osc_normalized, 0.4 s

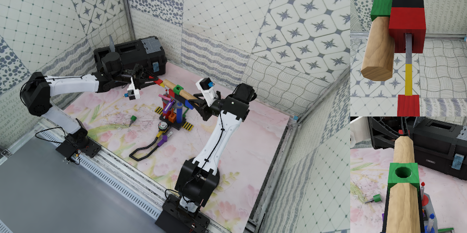R 311 -138 345, 13 94 -32, 99 -13 0, 24. L 335 62 314, 36 -93 0, -1 -1 -100, 14. Camera -131 -339 964, 46 30 -84, 54 -84 0

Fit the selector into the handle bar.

[0.000, 0.000, 0.002, 0.005, -0.002, 0.002, 1.00, -0.006, -0.059, 0.005, 0.000, 0.000, 0.000, 0.76]
